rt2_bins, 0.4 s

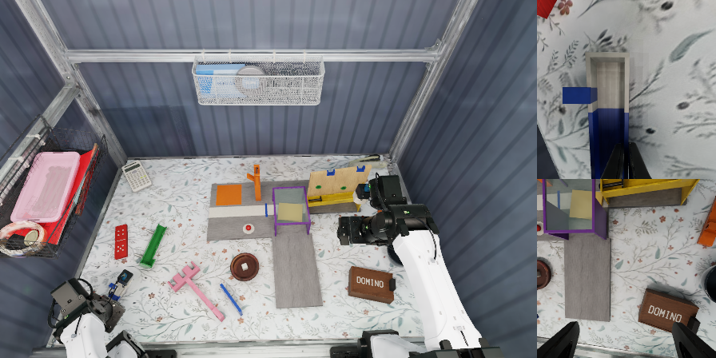R 260 -276 228, 37 14 -92, 5 -99 -13, 80. L 142 417 29, 38 21 -90, -38 -85 -36, 3. Camera -113 -45 925, 63 0 -78, -2 -100 -1

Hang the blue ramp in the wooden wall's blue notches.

0 129 160 142 161 111 143 58 136 107 139 114 123 117 255
